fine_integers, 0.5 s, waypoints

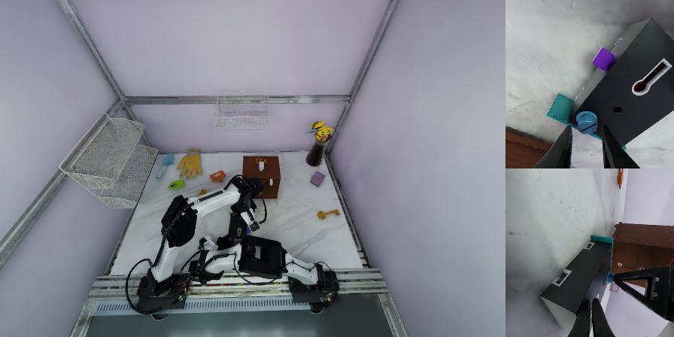R 185 42 51, 88 -24 -42, 41 -10 91, 1. L 275 -21 69, 1 -2 -100, -49 87 -2, 29. Camera -109 -49 904, 63 -2 -78, -3 -100 0
18473,4210,5088,16638,12805,8100,144,27461,-2125,6896,-7858,30360,-321,2906

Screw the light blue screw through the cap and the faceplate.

17652,3881,2237,17222,13068,7426,232,27572,-2043,6290,-22315,22131,-151,2874
